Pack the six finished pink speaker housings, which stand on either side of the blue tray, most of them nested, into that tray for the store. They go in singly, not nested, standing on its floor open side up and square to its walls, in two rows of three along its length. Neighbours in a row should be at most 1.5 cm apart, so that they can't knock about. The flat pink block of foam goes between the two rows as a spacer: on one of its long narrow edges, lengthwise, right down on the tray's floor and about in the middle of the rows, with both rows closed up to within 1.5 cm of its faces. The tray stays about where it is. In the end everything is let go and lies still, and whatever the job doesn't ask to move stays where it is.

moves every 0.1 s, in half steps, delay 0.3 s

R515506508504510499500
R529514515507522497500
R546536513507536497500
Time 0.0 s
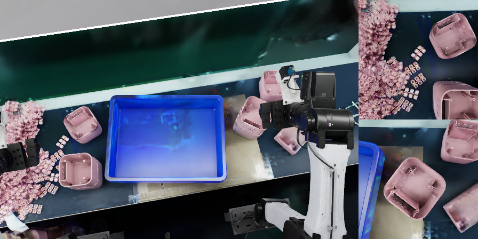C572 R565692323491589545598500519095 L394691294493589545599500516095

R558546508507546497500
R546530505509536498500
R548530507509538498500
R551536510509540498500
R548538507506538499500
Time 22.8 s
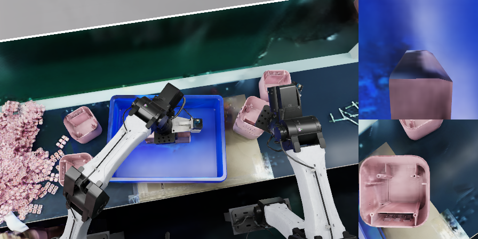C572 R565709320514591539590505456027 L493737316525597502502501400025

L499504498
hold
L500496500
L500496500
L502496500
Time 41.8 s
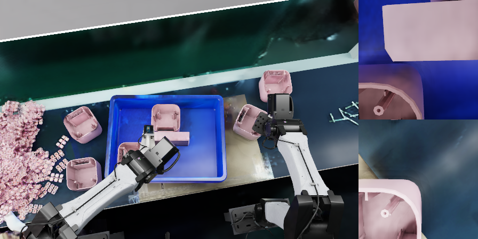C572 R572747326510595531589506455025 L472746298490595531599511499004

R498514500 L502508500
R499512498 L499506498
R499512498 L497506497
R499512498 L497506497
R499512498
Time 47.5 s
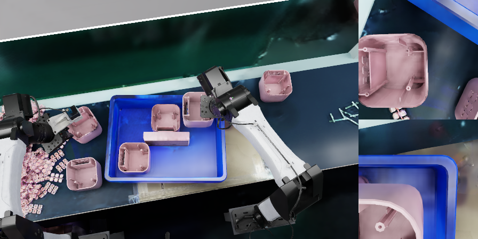C572 R524723334495595531600505501003 L411726315528592527556507418026

R500494502
R500494502
R501494502
R501494502
R501494502
R501496502
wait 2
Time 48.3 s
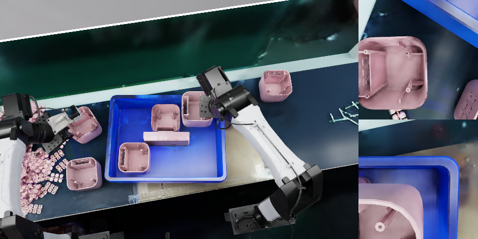C572 R523722335495595531600505500003 L411726315529591528556507418026

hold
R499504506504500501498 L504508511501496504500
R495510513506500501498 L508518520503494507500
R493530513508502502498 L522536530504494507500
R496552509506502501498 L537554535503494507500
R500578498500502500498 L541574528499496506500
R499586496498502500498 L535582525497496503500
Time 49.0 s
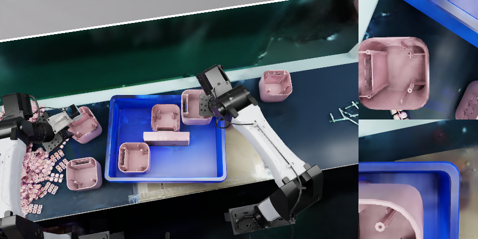C572 R523722336494594534600506500003 L411726316528591529557508418026

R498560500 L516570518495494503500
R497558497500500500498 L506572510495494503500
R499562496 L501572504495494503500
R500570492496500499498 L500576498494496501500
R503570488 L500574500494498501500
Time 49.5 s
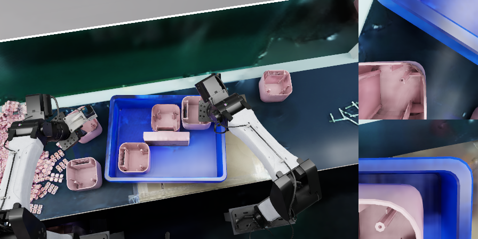C572 R523735336495594533600505500003 L418735319528592529556509418026

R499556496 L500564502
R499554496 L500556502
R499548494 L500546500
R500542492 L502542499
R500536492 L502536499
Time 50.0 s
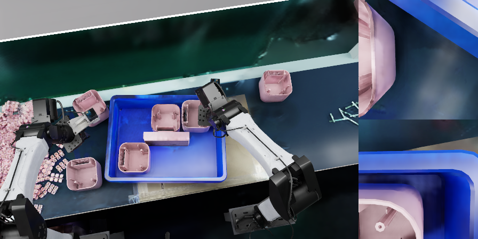C572 R523743335495594534600505500003 L418744319528592528557508418026

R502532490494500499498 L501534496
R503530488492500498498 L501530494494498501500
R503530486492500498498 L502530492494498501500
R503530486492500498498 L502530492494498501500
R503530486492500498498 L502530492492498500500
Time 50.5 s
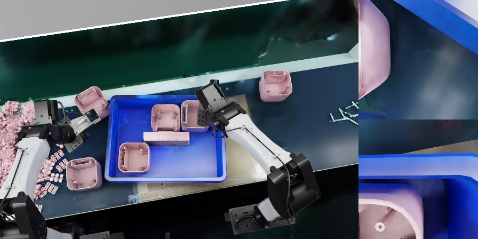C572 R523745336494593535600506500003 L418746320527592530557509419026

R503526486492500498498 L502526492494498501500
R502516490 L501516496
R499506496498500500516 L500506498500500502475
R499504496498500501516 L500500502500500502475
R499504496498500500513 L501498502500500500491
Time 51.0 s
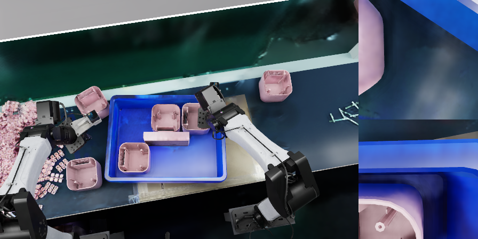C572 R524748335495594533600505500003 L418750319528592527558507419026

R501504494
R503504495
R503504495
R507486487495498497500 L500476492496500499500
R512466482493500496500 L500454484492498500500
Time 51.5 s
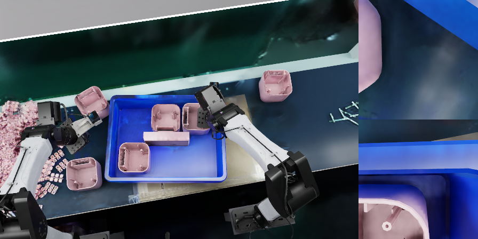C572 R523748335495594534600506499016 L418750319527592527558507419000

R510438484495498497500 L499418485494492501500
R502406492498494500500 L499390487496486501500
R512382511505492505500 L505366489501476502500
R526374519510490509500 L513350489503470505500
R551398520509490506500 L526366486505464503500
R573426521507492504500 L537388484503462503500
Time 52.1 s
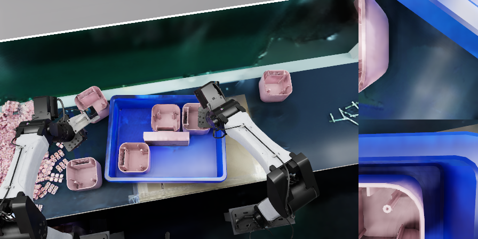C572 R523743334496596529600504500016 L418741319526593526561505421000

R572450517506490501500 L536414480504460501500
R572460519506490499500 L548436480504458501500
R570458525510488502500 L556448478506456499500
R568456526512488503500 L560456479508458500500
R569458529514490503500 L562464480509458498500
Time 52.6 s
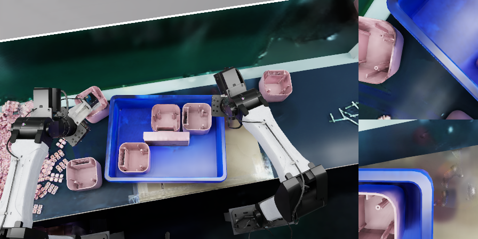C572 R534730339493594532600507501016 L426720319518593533574509433000

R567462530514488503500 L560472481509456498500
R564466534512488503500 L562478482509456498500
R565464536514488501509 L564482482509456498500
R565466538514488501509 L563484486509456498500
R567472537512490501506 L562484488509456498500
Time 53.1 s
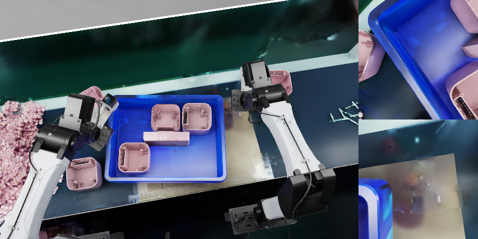C572 R549730343492594532600508502016 L443716315512592536585510448000

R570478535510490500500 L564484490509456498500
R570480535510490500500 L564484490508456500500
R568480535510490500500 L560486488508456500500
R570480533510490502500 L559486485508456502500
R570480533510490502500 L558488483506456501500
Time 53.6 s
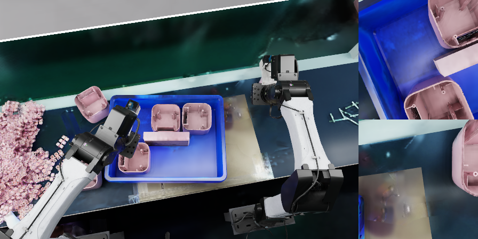C572 R564728348491593536600508503025 L461715309505592540593510464000

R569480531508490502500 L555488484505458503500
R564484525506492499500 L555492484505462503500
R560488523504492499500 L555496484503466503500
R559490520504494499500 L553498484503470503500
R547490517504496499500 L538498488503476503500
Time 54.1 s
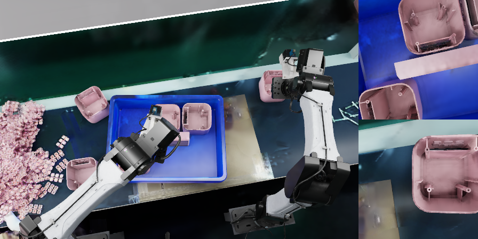C572 R579727354491592538600508504025 L479715305499591541598509482000

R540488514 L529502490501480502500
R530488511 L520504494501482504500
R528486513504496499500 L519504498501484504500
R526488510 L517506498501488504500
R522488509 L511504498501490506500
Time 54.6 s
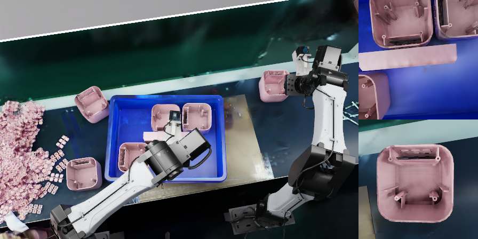C572 R589728357492592539600507504025 L493716301496592540600507494000

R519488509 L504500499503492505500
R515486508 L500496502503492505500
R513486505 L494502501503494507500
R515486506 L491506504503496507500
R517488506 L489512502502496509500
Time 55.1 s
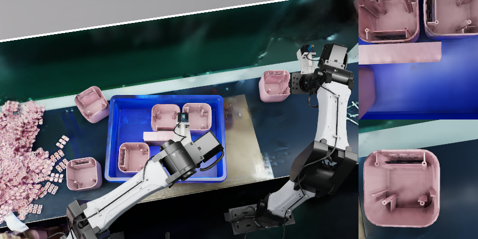C572 R593729358493592539600506504025 L499718300495592538600506499000

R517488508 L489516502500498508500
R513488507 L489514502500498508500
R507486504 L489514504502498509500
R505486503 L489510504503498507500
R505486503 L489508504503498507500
